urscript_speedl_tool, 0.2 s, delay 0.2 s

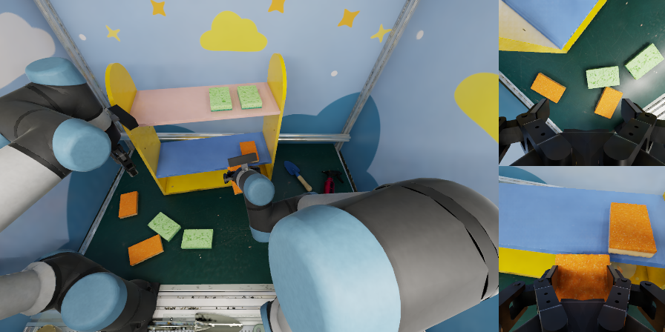R -36 623 479, -25 65 72, 95 0 33, 56. L -368 472 381, 0 100 2, 77 1 -64, 85. Camera 800, 1 78 63, 100 -2 0

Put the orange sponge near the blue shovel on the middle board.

speedl(in_tool([0.181, -0.006, 0.132, -0.12, -0.19, 0.12]), a=5) # right
rq_move(209) # right
speedl(in_tool([0.000, 0.000, 0.000, 0.00, 0.00, 0.00]), a=5) # left
rq_move(0) # left
